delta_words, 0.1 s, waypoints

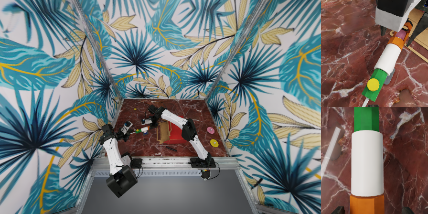R -92 777 391, -48 86 -15, -32 -1 95, 55. L -225 704 312, 53 59 61, 75 2 -66, 0. Camera 890, 1 78 63, 100 -2 0

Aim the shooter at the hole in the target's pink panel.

R left 2 down 9 near 7 ccw 1 tipright 1 open 1 L right 1 up 1 away 2 tipright 1 open 1
